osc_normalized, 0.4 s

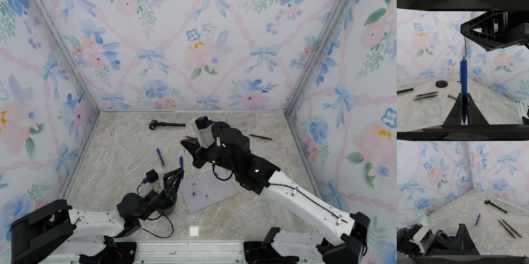R 254 15 362, 53 82 -23, 79 -57 -21, 0. L 213 35 245, 69 -69 24, -72 -66 19, 9. Camera -126 -18 888, 63 -1 -78, -1 -100 1

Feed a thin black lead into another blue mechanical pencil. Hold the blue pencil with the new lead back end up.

[-0.020, 0.030, -0.039, 0.005, 0.002, 0.004, 1.00, -0.001, -0.001, 0.000, 0.000, 0.000, 0.000, 1.00]
